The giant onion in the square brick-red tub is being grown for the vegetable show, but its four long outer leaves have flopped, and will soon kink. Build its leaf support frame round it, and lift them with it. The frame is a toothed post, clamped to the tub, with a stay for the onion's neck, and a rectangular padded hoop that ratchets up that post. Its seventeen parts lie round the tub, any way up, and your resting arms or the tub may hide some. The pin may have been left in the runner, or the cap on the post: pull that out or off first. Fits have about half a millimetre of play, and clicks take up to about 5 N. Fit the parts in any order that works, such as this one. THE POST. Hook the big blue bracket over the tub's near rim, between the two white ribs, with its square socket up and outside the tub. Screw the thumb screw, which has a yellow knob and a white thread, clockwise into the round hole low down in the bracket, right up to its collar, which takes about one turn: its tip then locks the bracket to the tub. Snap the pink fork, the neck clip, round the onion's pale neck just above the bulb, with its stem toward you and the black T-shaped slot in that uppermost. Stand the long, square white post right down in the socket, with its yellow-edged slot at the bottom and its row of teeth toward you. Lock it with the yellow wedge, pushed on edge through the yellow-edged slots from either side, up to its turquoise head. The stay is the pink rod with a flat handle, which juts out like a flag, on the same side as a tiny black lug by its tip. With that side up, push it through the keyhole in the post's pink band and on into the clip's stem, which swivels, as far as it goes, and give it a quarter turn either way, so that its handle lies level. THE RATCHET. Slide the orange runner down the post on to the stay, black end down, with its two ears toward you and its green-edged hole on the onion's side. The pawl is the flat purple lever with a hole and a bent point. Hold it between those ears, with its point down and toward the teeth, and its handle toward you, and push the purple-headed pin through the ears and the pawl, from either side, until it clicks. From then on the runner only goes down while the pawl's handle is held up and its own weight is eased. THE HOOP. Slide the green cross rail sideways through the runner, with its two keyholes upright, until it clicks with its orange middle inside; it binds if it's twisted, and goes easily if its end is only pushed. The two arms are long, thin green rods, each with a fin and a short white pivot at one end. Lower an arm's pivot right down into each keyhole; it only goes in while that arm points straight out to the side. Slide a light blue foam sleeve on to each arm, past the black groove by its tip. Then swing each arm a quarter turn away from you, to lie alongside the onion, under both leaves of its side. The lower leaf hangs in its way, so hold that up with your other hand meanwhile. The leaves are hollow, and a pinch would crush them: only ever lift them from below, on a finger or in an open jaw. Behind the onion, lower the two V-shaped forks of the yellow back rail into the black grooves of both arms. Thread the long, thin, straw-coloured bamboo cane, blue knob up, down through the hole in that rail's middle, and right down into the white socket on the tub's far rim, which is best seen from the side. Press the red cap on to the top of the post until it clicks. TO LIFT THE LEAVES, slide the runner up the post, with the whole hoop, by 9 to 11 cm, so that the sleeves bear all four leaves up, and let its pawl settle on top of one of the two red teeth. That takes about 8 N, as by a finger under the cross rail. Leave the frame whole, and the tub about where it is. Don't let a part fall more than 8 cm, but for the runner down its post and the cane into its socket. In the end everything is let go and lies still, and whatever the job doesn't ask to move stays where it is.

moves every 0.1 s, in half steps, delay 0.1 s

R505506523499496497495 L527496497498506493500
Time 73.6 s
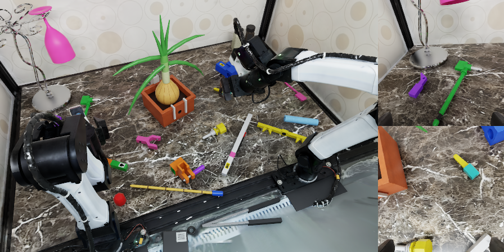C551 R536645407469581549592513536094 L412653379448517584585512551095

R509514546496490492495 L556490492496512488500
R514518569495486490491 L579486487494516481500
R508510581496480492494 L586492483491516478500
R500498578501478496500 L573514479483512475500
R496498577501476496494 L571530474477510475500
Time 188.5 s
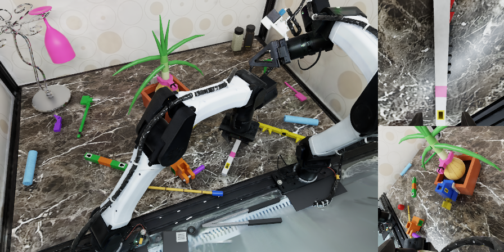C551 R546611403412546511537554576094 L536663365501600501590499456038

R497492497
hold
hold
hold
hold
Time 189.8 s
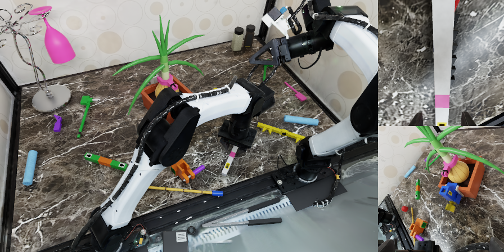C551 R546609402411544510536554576094 L535671363499600499590500456038

L507524505506500496500
L505522504504500495500
L501520503
L501518503
L502518501
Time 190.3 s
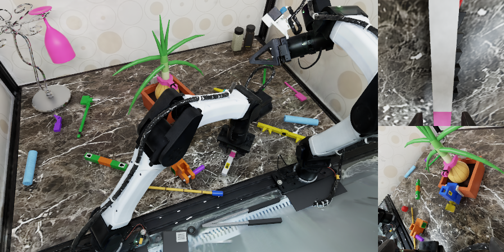C551 R546609402411544510536554576094 L535675364501600500590499456038

L500522500
L498520499
L500514500
L500512500
L498510499502500501486
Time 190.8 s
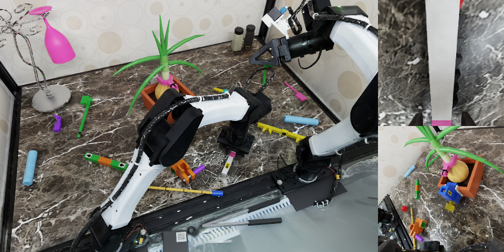C551 R546609403411545511536554576094 L536676364502600500590499456038

L498510499502500501486
L497510497501500503492
L498508499
L498504499
L497504501
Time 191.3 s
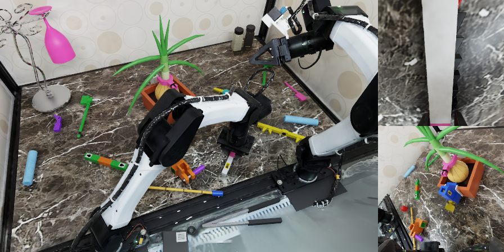C551 R546609403411545511536554576094 L536677364502600501590499456025

L497504501502500501476
L497502501500500500476
L499500502500500500486
L499500502500500500485
L499502502500500500485
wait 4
L497476503
L497450503
L488432511504498489490
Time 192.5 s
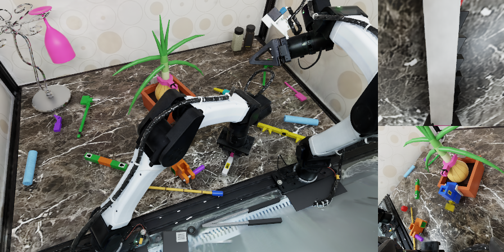C551 R546610402411545510536554576094 L535677363501600500590500456016

L483414519506496477490
L473408529511496462490
L475400542518494449490
L483400549525498441490
L495406551530502438490
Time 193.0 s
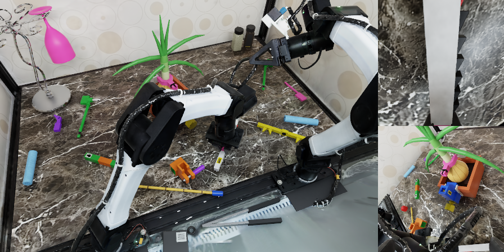C551 R546610402411545510536554576094 L524668367516599505591487462016

L501410551532504437490
L502410554536506439490
L502404556541508438490
L503398558544510439490
L502394560550512441490
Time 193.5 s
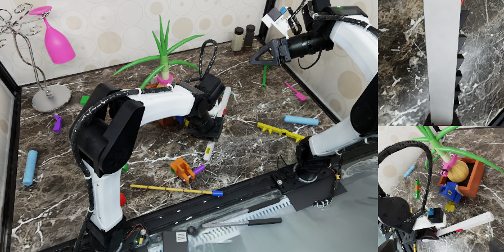C551 R546610402411545510536554576094 L517661373542589520586468461016

L502390560554512443490
L499388559557514446490
L499384559559514446490
L497380558564514450490
L495376556567516453490
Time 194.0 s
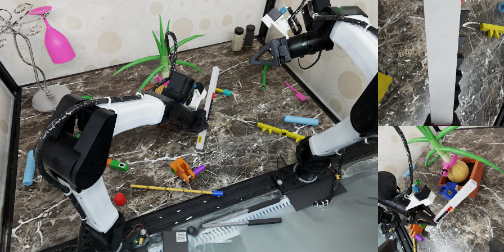C551 R546610402411545511536554576094 L511654380559572536579459454016

L494374553570516457490
L492370552573516460490
L490368552576516463490
L487366549580518466490
L487366544580518471490
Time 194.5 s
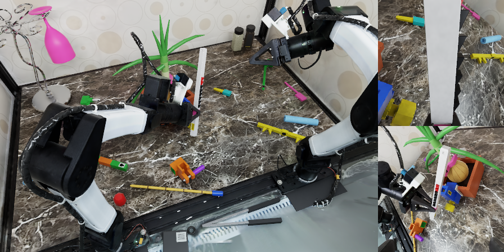C551 R546609402411545511536554576094 L505647389570550551571461441016

L486366540579516475490
L491374533575516480490
L491384526570514482490
L490396522564514486490
L490410518558512491490
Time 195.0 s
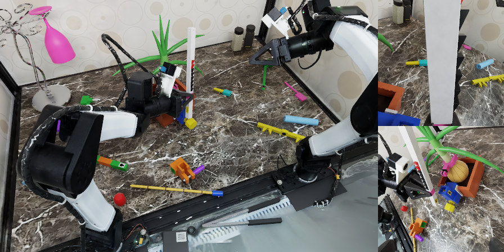C551 R546609402411545511536554576094 L500635395575525561566474429016

L488416517558512493490
L487416514557512494490
L487424514557510494490
L485430512556510496490
L488442509549506498490
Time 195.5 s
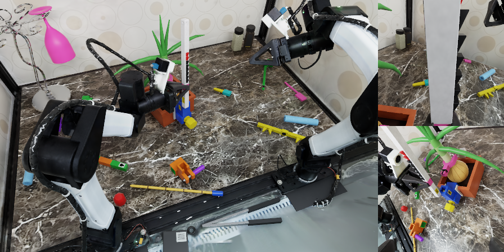C551 R546609402411545511536554576094 L498630398579511560561485422016

L487452508542502500490
L484460509536496500490
L486470510530496500490
L494474504525500500490
L495478502522500499490
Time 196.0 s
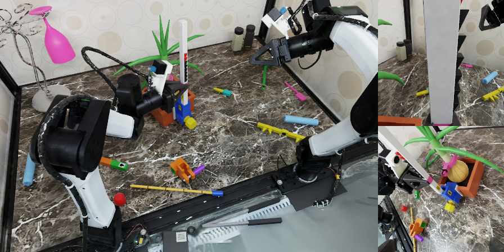C551 R546610402411545511536554576094 L497630400579504561561493421016

L496478501519500500490
L496478501517500500490
L496478501515500501490
L496478501515500501490
L496478501513500500490
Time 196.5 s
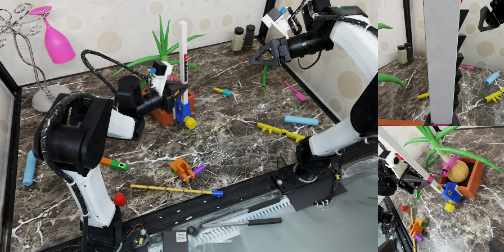C551 R546610402411545511536554576094 L497630400579502561561495421016

L496478501513500500490
L496478501513500500490
L498480499511502500490
L499484497508502501490
L501488498
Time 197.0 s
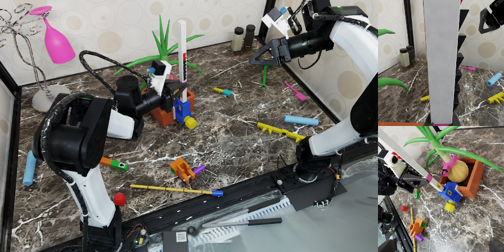C551 R546610402411545511536554576094 L496628400579500562562499421016

L503490499
L503492499
L503492499
L503492499
L501492498
L500492500
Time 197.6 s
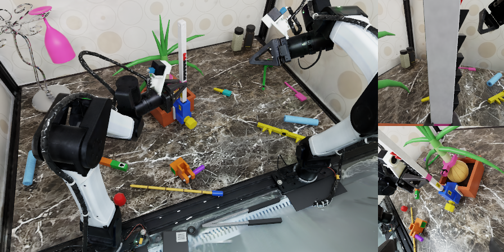C551 R546610402411545511536554576094 L496628400579500561561499421016

L500492500
L500492500
L500492500
L499494502
L500492500
L500494500
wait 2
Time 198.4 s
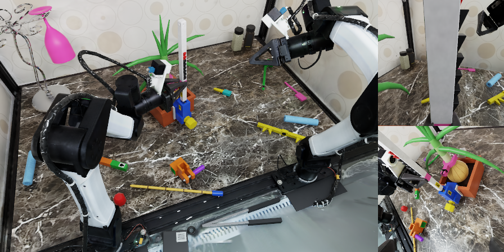C551 R546610402411545511536554576094 L496627400579499561561500421016

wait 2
L499504504
L498504506501500498490
L498510506
L499518504
L501518504
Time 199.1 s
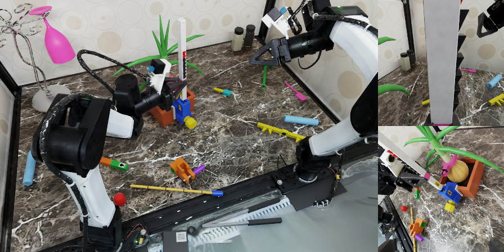C551 R546610402411545511536554576094 L496626400579498561561501421016

L501522504
L501522503
L501522503
L499522502
L499522502
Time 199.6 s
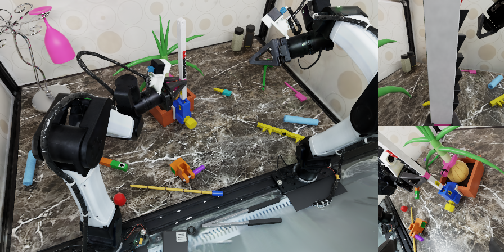C551 R546610402411545511536554576094 L496626401579497561561502421016

L499520502
L500512500
L501506498
L501504498
L499506497
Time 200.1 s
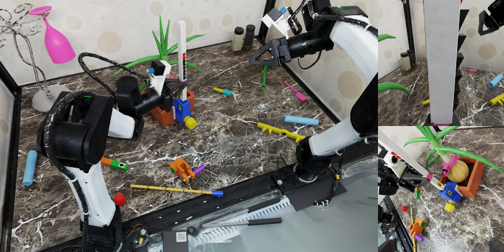C551 R546610402411545511536554576094 L496628401579498561561501421016

L499506497
L501506498
L500506500
L500504500
hold
hold
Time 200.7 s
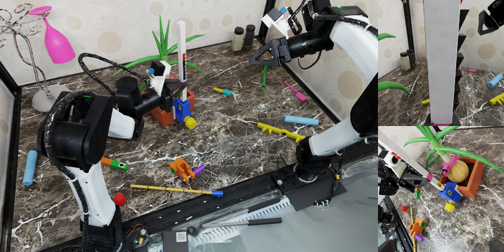C551 R546610402411545511536554576094 L496629401579498561561501421016

hold
L503504499
L503506499496500501490
L503510499
L504512499
L504514499
L504516499
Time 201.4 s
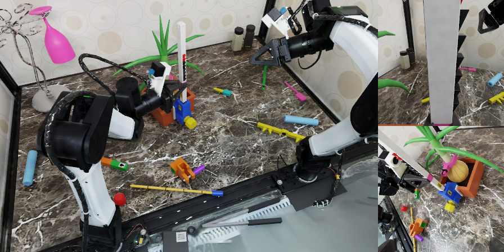C551 R546610402411545511536554576094 L496630401579499561561499421016

L503516499
L503518499
L503520499
L504522499
L504520499
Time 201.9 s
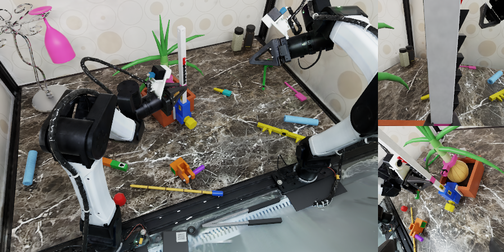C551 R546610402411545511536554576094 L496633401579499561561499421016

L503518499
L503518499
L503518499
L503516499
L503518499
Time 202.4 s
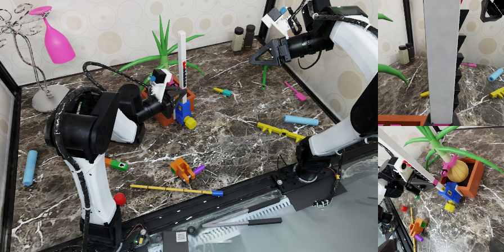C551 R546610402411545511536554576094 L496637401579499561561499421016

L503518499
L504518499
L503520499
L503522499
L503522499
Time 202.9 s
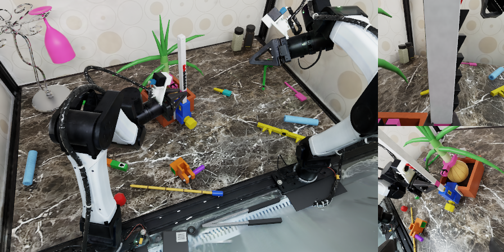C551 R546610402411545511536554576094 L496639401579499561561500421016

L503524499
L503524499
L503522499
L503518499
L503514499
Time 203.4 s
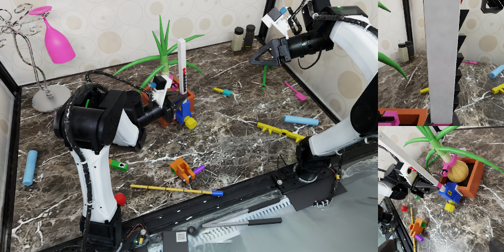C551 R546610402411545511536554576094 L496641401579498561561500420016

L503512499
L503512499
L503512499
L503510499
L503510499
L502508501
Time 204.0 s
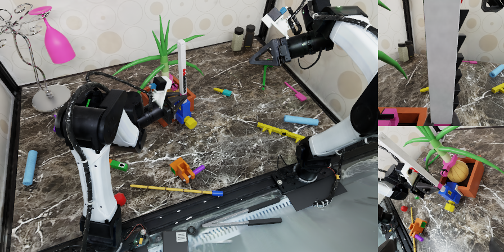C551 R546610402411545511536554576094 L496642401579499561561500421016

L500508500
L500508500
L500506500
L500506500
L500506500
L500506500
L500506500
L500506500
L500506500
L500504500
L500504500
L500504500
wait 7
R493520514500500489492 L501486503507500498490
R487540531498498480492 L501468504514498496490
R481562548500500470486 L501468504514498496514
R481572561501502462490 L501470503514498496514
R487556557506504464495 L501470504514498496512
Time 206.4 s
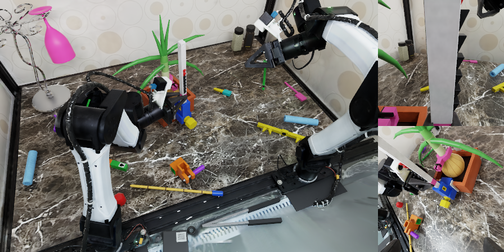C551 R542619407417556506541552575078 L496643401579499562562499421028

R488554559509504463491 L488470492513500498500
R488556564509504461491 L472470482513500498500
R487554561509504463495 L468470476513502498500
R488562566509506461491 L467456467515498499517
R487562568510506459491 L470450452512496502517
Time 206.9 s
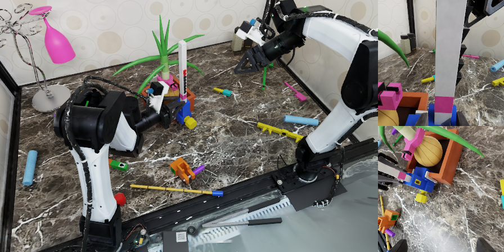C551 R539631416432573507551541576063 L491648396577504564564495423041

R488556564509504463495 L479440450512496502509
R487558568509504461490 L491422446513486506517
R489562568509506461490 L503420442507478511517
R491548556509504467495 L503434455507478511509
R492546552509504469491 L508438454502474513517
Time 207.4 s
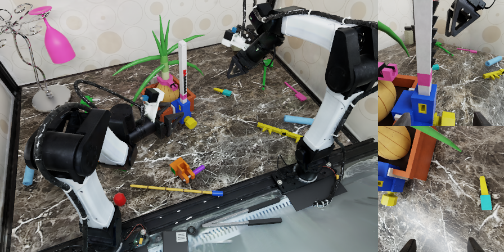C551 R536643425449586507558528576050 L491639383572510569569495428065

R493542551509504469491 L501456454490466516517
R493530544507504475495 L497466461491470514509
R492534542507504475500 L494456456493468514517
R494536540505504474500 L490466456486462516517
R494530534505504479500 L492466463489468513509
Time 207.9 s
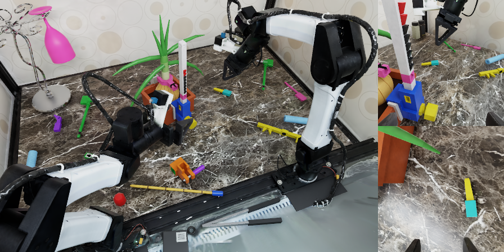C551 R534650432462592510562517577044 L495636370560525576579497439094

R494536534504502476500 L488448466495468509500
R494536534502502475500 L483444477495464507500
R493528532503502480500 L488442481499470502500
R495532528502502477500 L488434487503474497500
R498532523502502477500 L485436495506474496500
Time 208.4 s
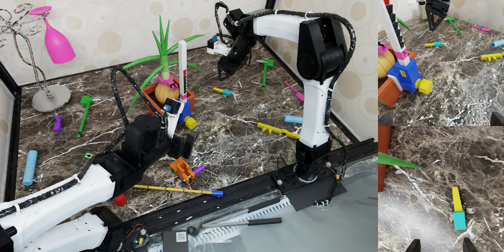C551 R532656437472595511563510577044 L494636362545539580587501450094

R498530525502502477500 L489434494506478494500
R500526519500502481500 L497428497512484489500
R501522515500502483500 L494428504513486486500
R502520513501502485500 L497428509517490483500
R500520513501502485500 L500426511517494481500
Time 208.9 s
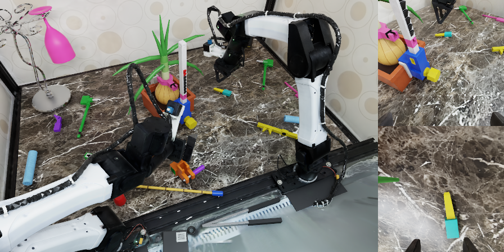C551 R531660441479597511564505576044 L493637360537544582590505456094

R498522512501502485500 L506422513518496479500
R497520514501502485500 L509422512518498479500
R498518512501502485500 L509422512518498479500
R501514509500502487500 L507430509517498481500
R502510505500500489500 L506452506513500486500
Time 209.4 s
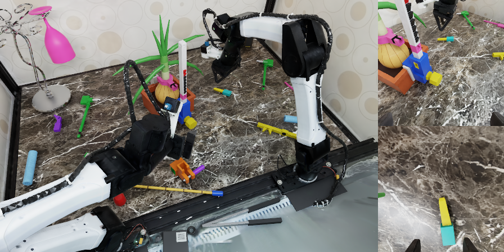C551 R530662442484598512565501576044 L493630361538538584591502458094

R504508501499500491500 L505476504507500492500
R502508501498500493500 L505490504
R502510501500500494500 L504496501
R501508503500500494500
R499508502
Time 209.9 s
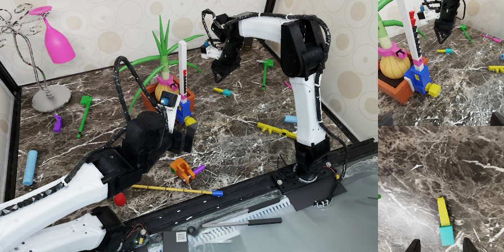C551 R531663442486598512565501576044 L493626362539533586591500458094

R499506502 L502504501
L500504500
hold
hold
hold
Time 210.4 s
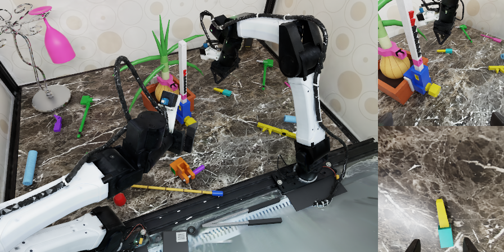C551 R530663443487598512565499576043 L493627362539534586591500458094

hold
R497518503499504502500
R494538504
R497538503
R497548501498504499500
R497548503
R495546502
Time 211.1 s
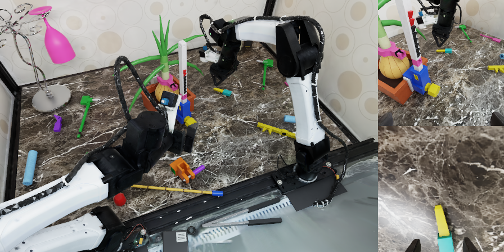C551 R530668444487598512567500575043 L494627362540534585591500458094

R496544501
R496538499
R497532501
R498526499
R499528497
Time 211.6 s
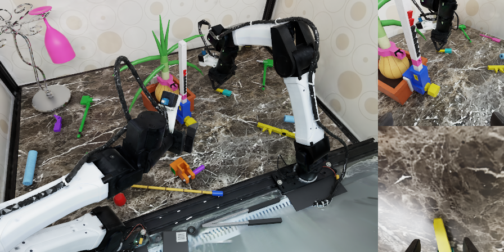C551 R529673445487598512567500574043 L494627362540534585591500458094

R501530496
R501532496
R501528496
R502522494
R502516494
